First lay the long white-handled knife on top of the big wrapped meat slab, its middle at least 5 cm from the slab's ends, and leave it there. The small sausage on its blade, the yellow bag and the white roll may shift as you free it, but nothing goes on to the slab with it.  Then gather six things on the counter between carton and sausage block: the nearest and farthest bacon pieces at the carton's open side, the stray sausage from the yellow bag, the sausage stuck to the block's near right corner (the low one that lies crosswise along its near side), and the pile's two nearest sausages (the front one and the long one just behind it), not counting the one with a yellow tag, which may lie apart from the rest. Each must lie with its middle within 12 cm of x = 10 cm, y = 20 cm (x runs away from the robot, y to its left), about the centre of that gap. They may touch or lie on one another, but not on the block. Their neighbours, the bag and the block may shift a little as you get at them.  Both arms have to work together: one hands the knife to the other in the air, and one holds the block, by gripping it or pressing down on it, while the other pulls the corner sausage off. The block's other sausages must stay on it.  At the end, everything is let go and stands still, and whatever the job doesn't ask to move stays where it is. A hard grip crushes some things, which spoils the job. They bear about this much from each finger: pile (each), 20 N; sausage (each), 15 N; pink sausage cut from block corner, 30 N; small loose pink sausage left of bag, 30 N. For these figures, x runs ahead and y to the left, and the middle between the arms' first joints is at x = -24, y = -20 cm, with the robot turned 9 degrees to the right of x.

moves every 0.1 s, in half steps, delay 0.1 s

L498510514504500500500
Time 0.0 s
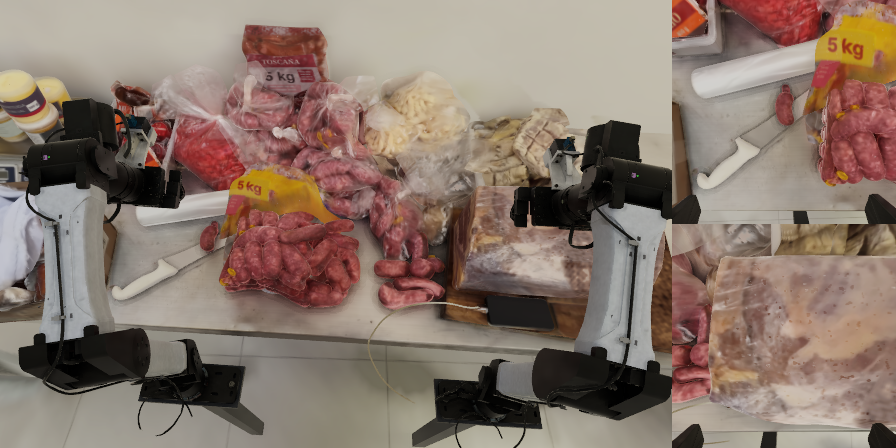C557 R592654355503590544600500493094 L415650365501587549600502494095

L493520529510498502500
L495560537507498501490
L497586541507498501490
L497610543505496502486
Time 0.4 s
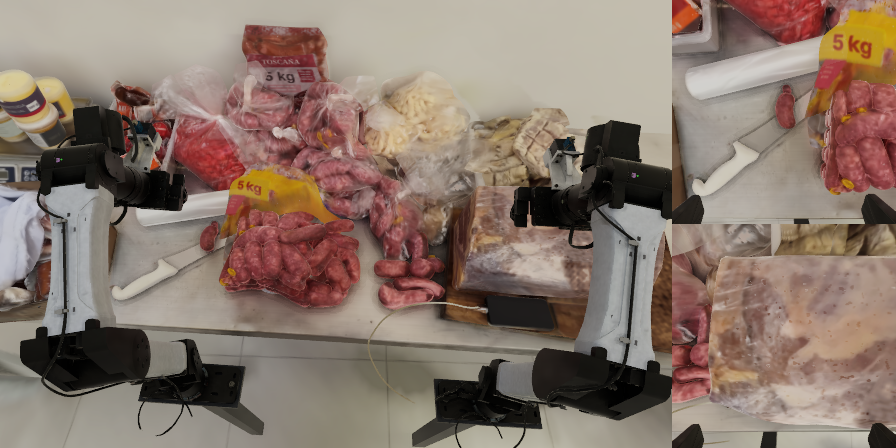C557 R592654355503590544600500493094 L414661368501589546600501495086

L498616549507496501491
L499618555510496502487
L498618558510496502491
L500620553506496499488
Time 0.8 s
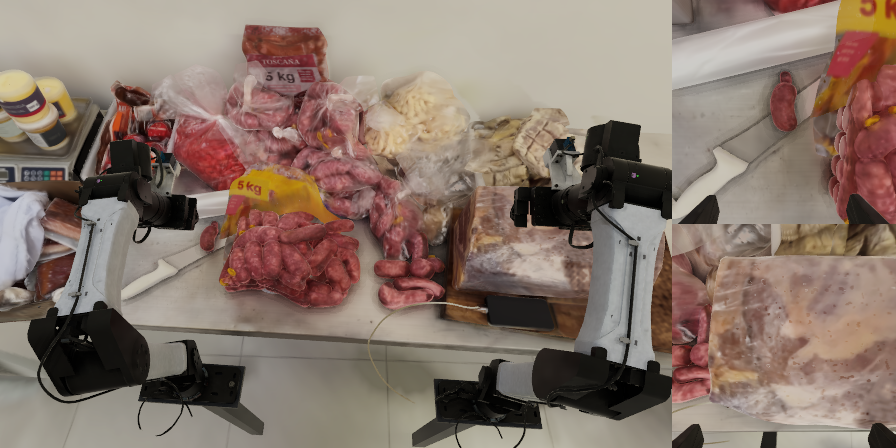C557 R592654355503590544600500493094 L415685371502591542600500495069

L499624547500496500492
L500596535500496500492
L502568528502498499500
L500526524507498501500
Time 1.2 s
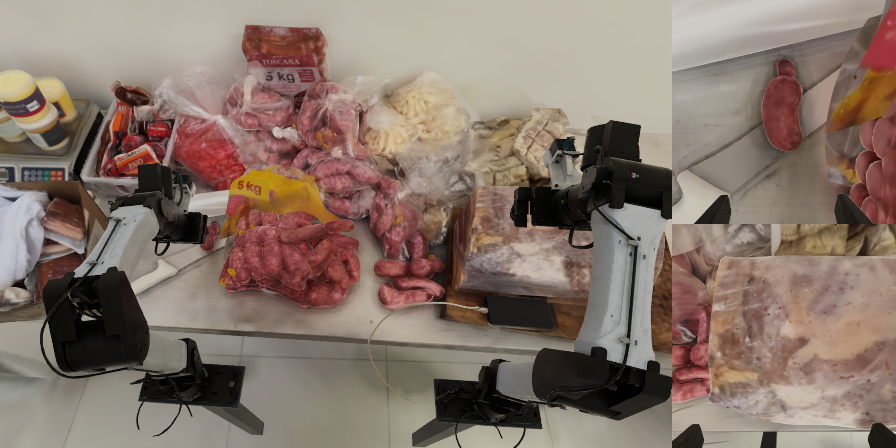C557 R592654355503590544600500493094 L415704374502593537600499496059

L500506520507498501500
L499500513
L501502506
L502502504
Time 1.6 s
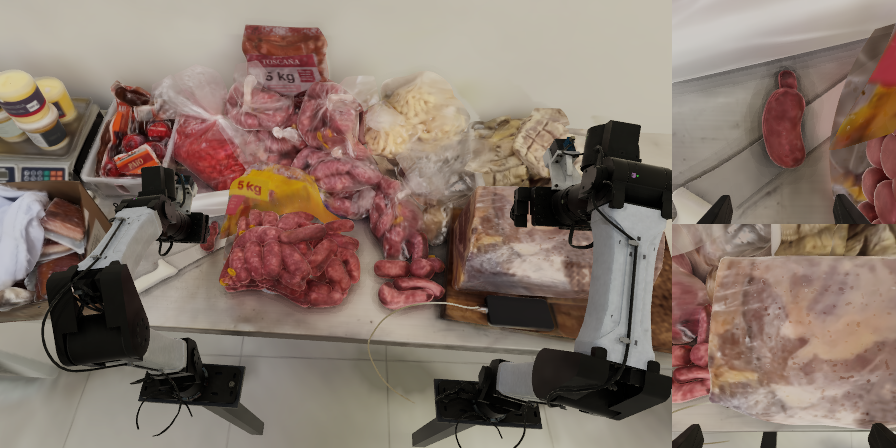C557 R592654355503590544600500493094 L415704376502592540600500496059

L503504501
L503504501
hold
hold
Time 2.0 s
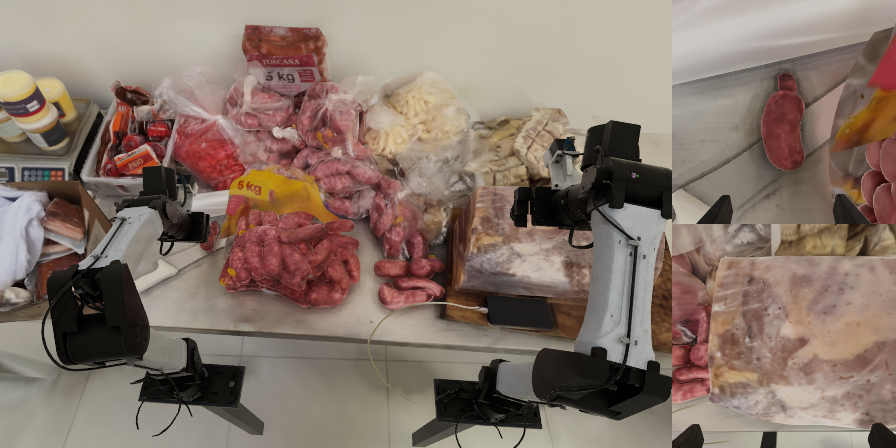C557 R592654355503590544600500493094 L415705376502592540600500497059

hold
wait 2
L498508514504500500500
L495516528509500500500
L496546535507500501500
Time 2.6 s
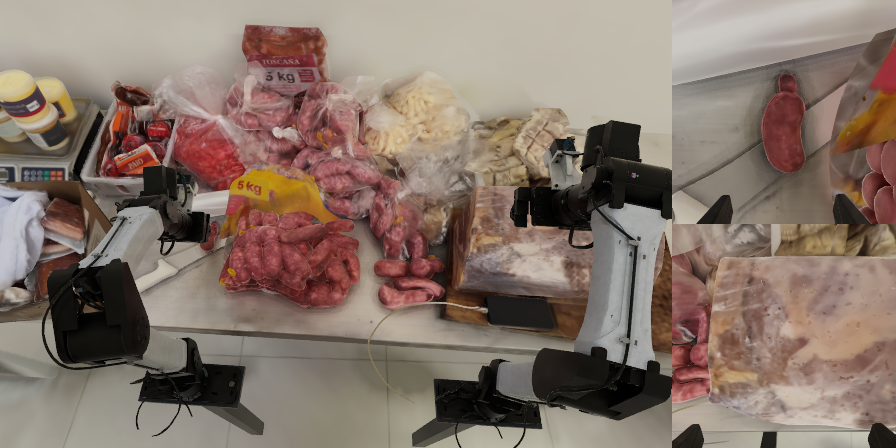C557 R592654355503590544600500493094 L415707378501591541600500497059

L499570536
L500576535503500501500
L501570537503500501500
L499550536
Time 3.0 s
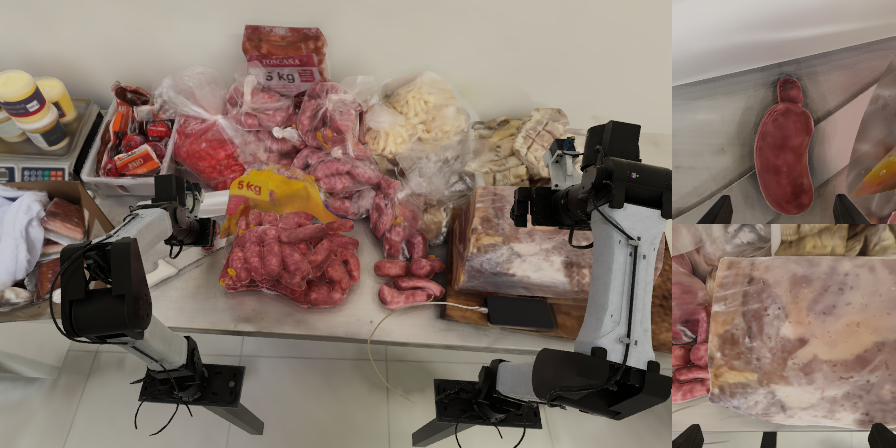C557 R592654355503590544600500493094 L415719381502593538600500497059

L499542531506500499500
L498528521
L498518516
L500506511
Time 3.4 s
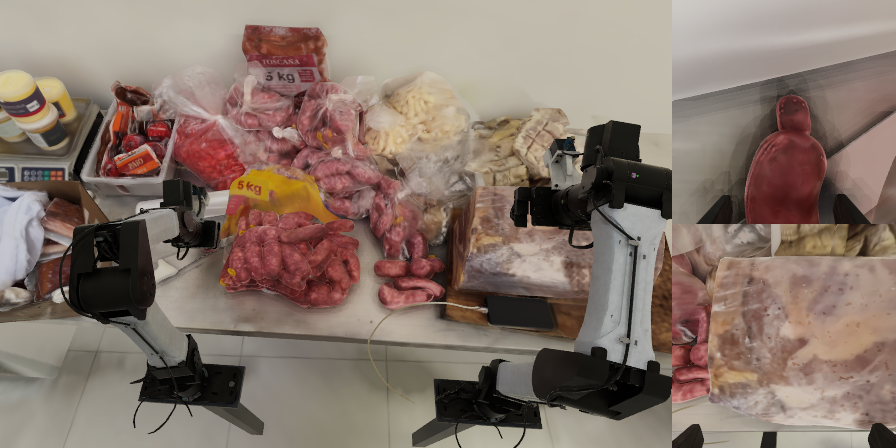C557 R592654355503590544600500493094 L415725384501592539600500497059

L499502507
hold
hold
L501504497497500499495
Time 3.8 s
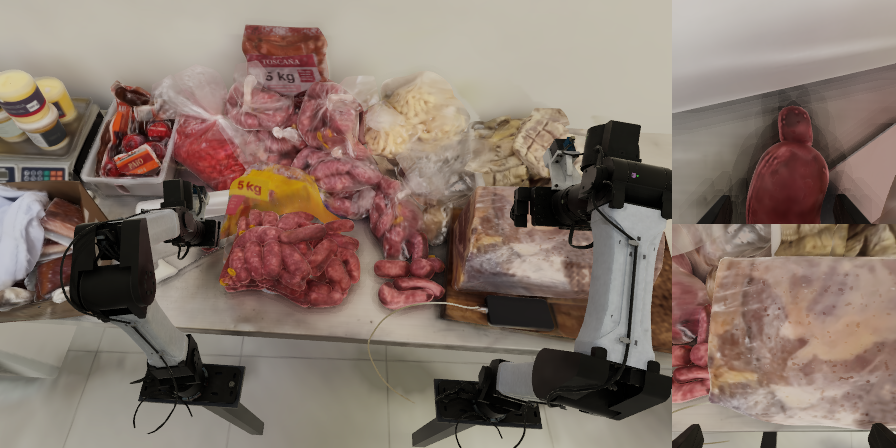C557 R592654355503590544600500493094 L415725385501591541600500497058

L501504497497500499495
L501504497497500499494
L499502498498500501494
L499502498498500501494
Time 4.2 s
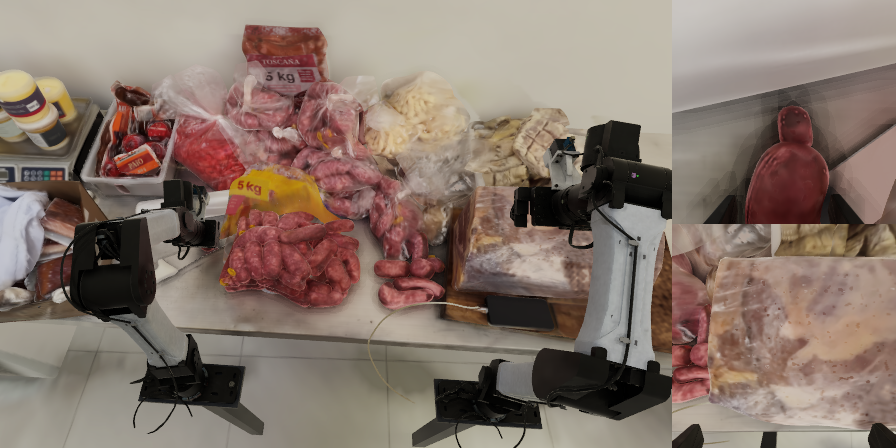C557 R592654355503590544600500493094 L415725385502592540600500497049

L499502498498500501494
L499500498498500501494
L499500498498500501494
L499502498498500501494
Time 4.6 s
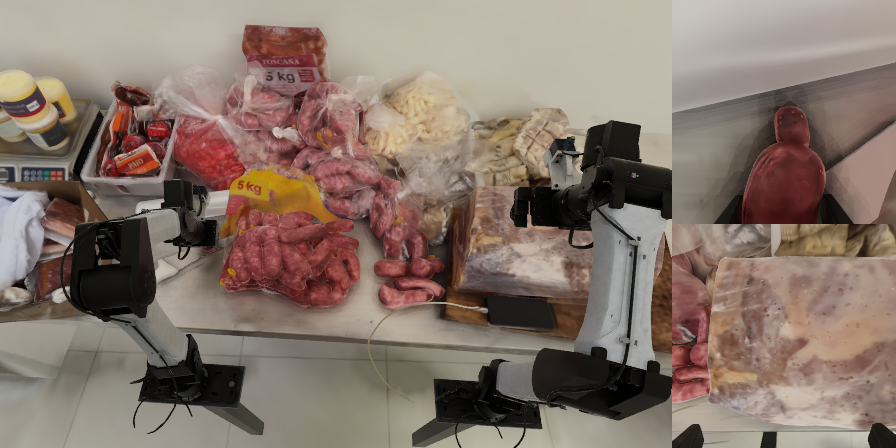C557 R592654355503590544600500493094 L415725385502591540600499497042

L497500499498500501494
L497500499498500501494
L497500499498500501494
L497500499498500501495
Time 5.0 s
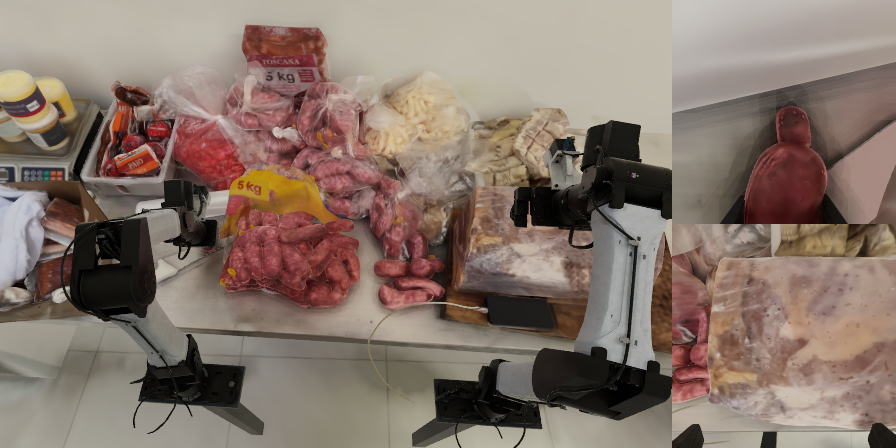C557 R592654355503590544600500493094 L415725385502592540600499497039

L497500499498500501507
L503500492498520501500
L509498485496538500500
L505490482496564500500
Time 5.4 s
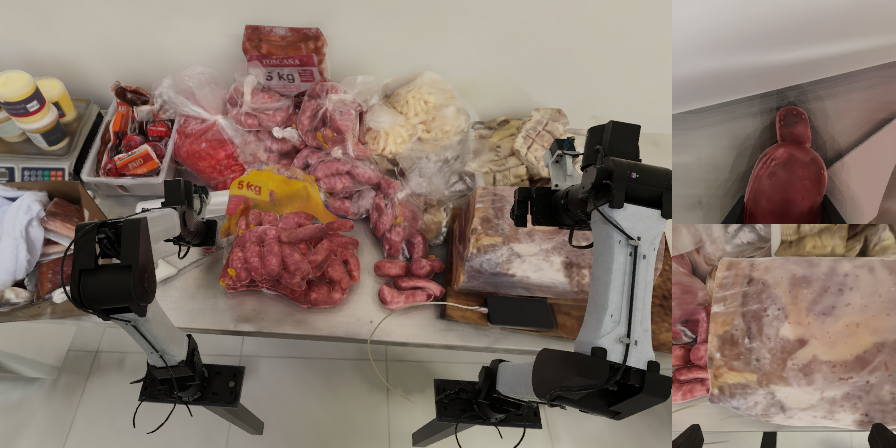C557 R592654355503590544600500493094 L415725385504592539599501488039

L499482483497580497500
L490480487498596496500
L486480493501606493500
L483482501505614491500
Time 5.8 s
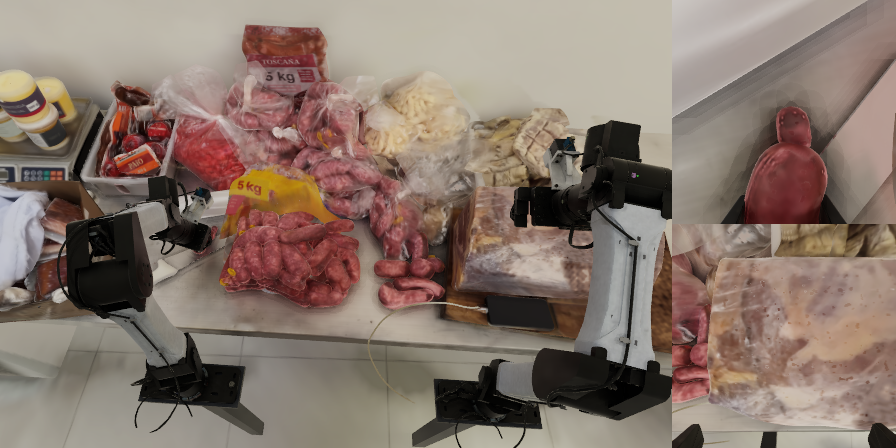C557 R592654355503590544600500493094 L409725383517594529587500451039

L481484502508618488500
L481486511509614487500
L479486516511608486500
L487492519511588486500
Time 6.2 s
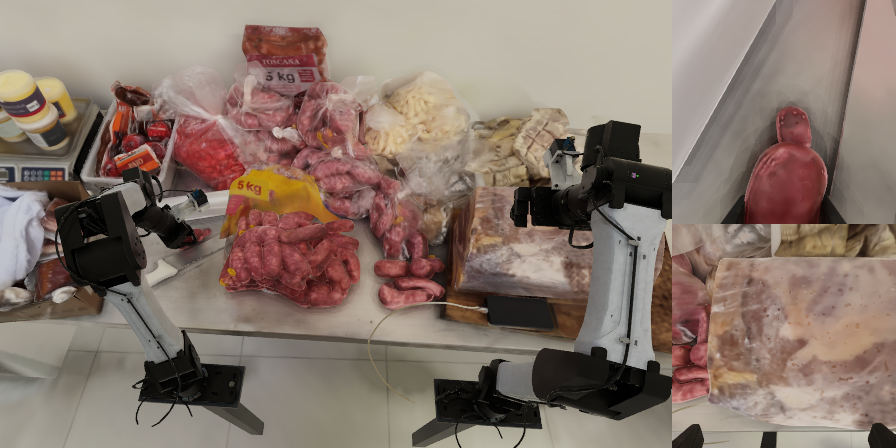C557 R592654355503590544600500493094 L402725386528594518557499418039

L495498513511570486500
L509502500507546486500
L516504493505528487500
L517502490503516488514
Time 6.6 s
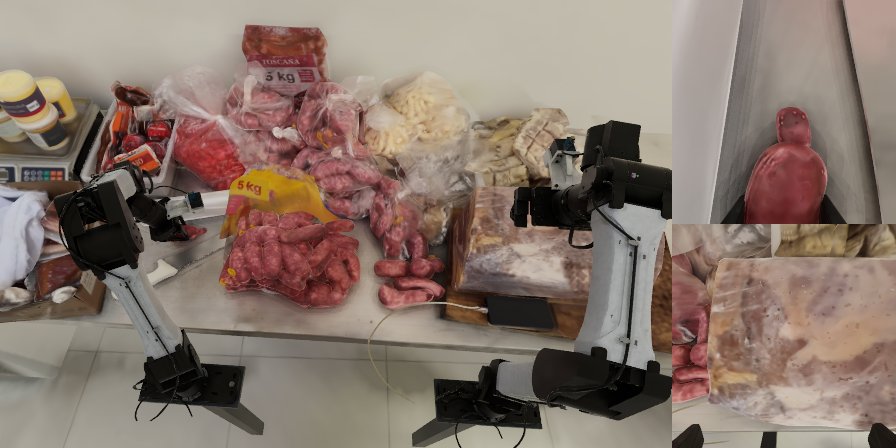C557 R592654355503590544600500493094 L399727389533593513532501405041

L517502488501508488513
L517500490499506487508
L515498495501502488500
L515498495501502488500
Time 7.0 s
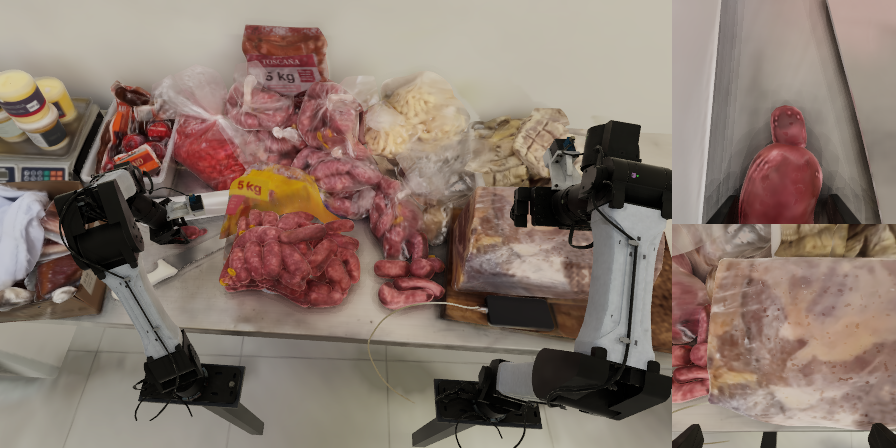C557 R592654355503590544600500493094 L399727388534593512530501404051

L515498495501500488500
L515498493500500489500
L511498495500500491500
L508500494
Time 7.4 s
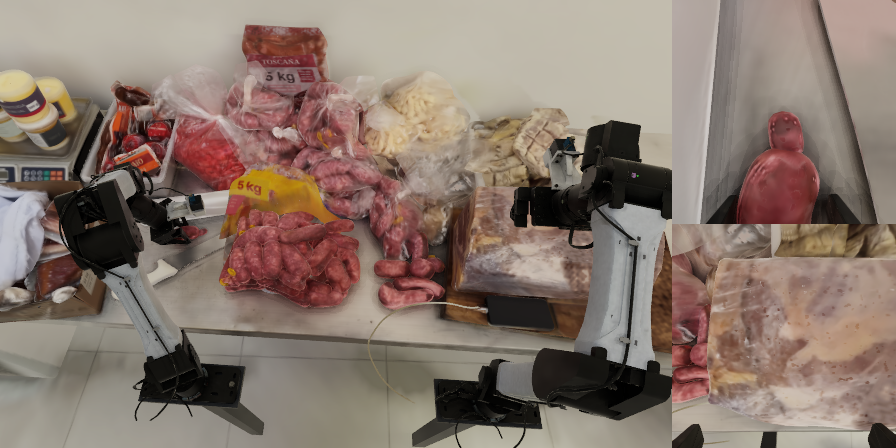C557 R593654355503590544600500493094 L400727388537592512529500404051

L505500496
hold
hold
hold
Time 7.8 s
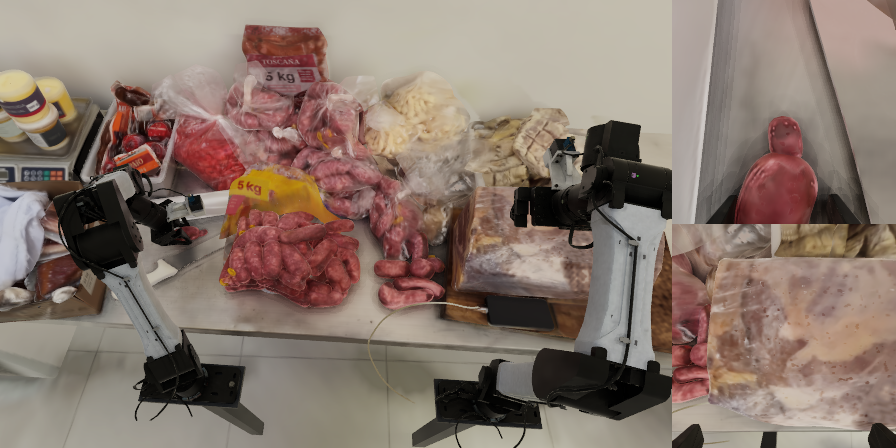C557 R593654355503590544600500493094 L401727388539591512530500404051

hold
L495486489495500502500
L489474481490500502500
L467448467488492512500
L443422458488486523500
L427404430488474541507
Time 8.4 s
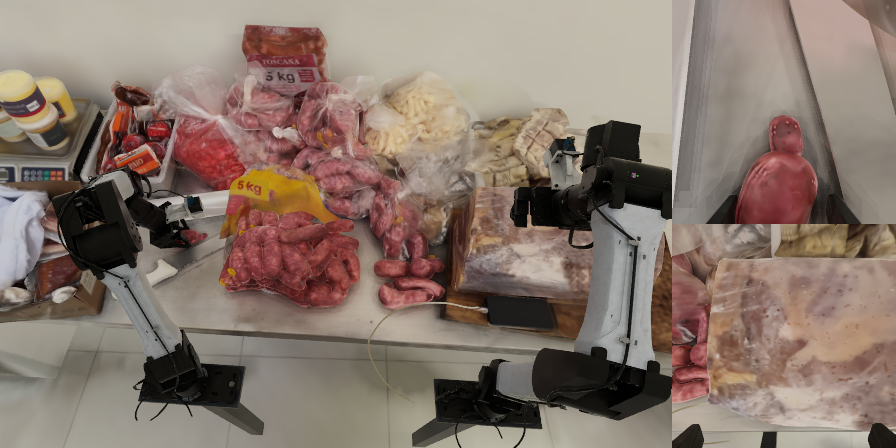C557 R593654355503590544600500493094 L398723382537593507532494406052

L421394404485466553507
L431402382480460557509
L439420374477458556505
L448444400481464546505
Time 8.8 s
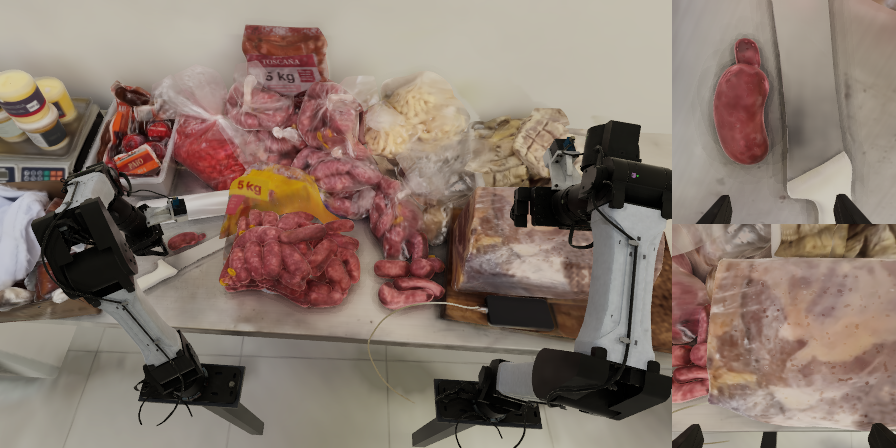C557 R593654355503590544600500493094 L391709365514599504548497412062

L455458426486472537500
L465472461492480526500
L471480480496488520500
L477484493500492515500
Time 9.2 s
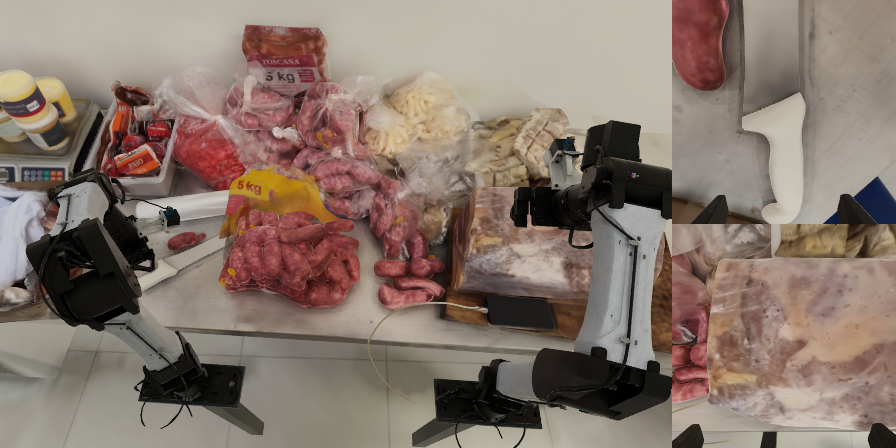C557 R593654355503590544600500493094 L388707359505600499555496416064

L481484497501494513500
L482482499503494512500
L481480502503494512500
L484482503504494509500
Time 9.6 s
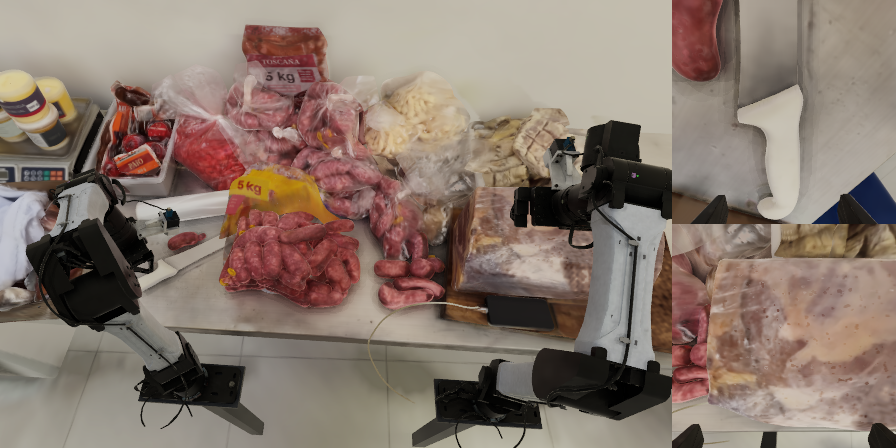C557 R593654355503590544600500493094 L387707358503600498556497417064

L488486503503496507500
L492490506
L494494507
L497494508
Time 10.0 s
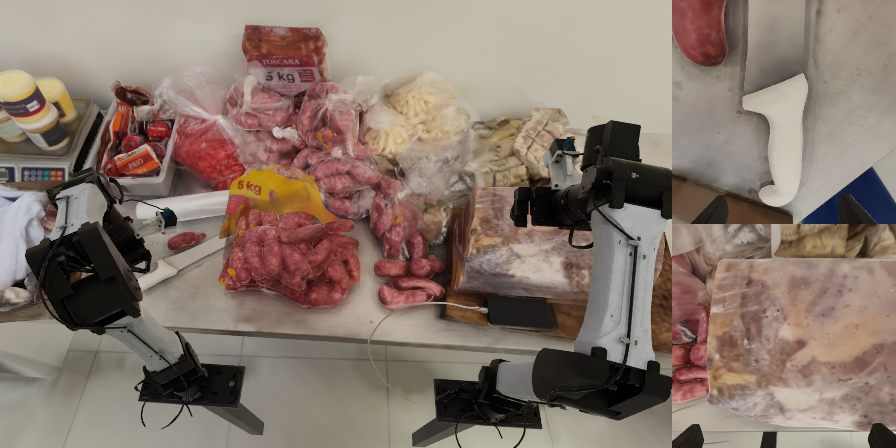C557 R593654355503590544600500493094 L386705357500600499558499418064

L498496505
hold
hold
hold
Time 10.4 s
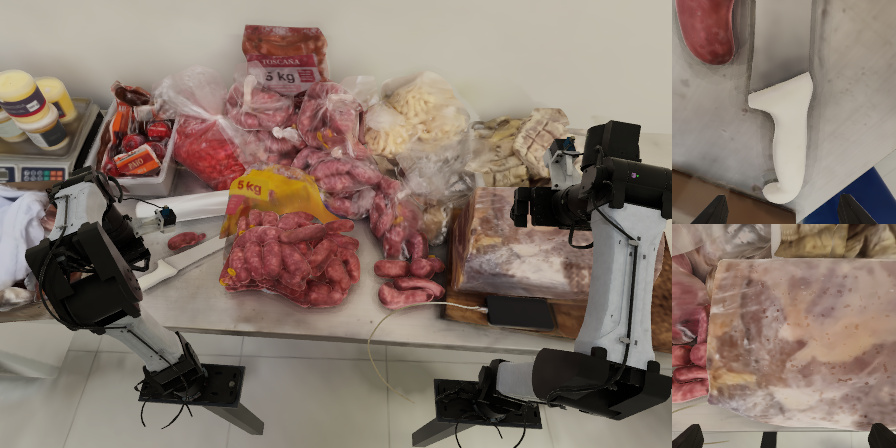C557 R593654355503590544600500493094 L386705358499600499558500418064

L495516509506502499500
L491532515512504501500
L494566507511504500500
L502594495506504495500
L508600494503504492500
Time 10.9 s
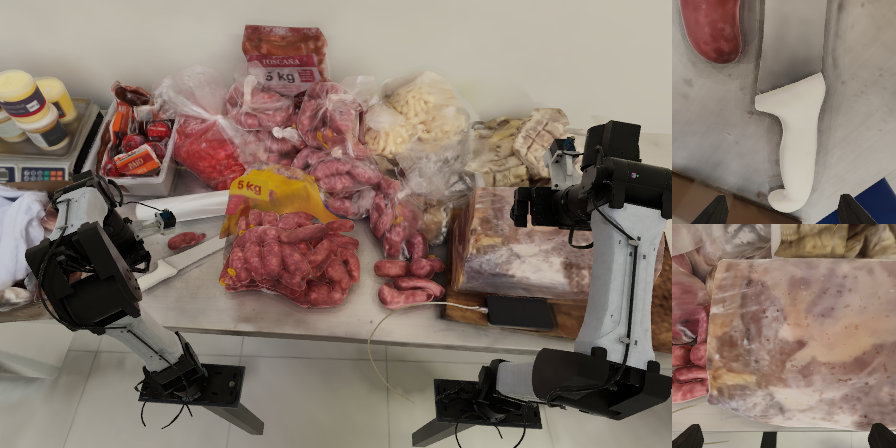C557 R593654355503590544600500493094 L385713357499600502558502419064

L507596501504504494500
L509584505501504493500
L511574500501504493500
L510552502501504493500
